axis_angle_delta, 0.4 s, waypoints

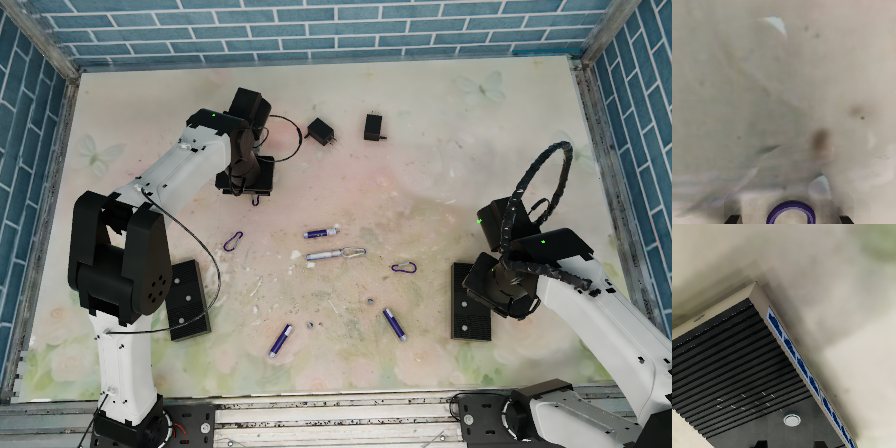R 195 -261 55, 0 1 -100, -58 -82 0, 20. L 433 151 14, 10 0 -100, -8 -100 -1, 41. Camera 52 -13 828, 35 0 -94, -3 -100 -2

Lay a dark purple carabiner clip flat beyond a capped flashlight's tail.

right position: 0.0 0.0 0.0; rotation: -0.95 -0.31 0.05 0.1; gripper: 2.1
left position: -0.1 0.0 -0.2; rotation: -0.29 0.39 -0.87 0.4; gripper: 3.6
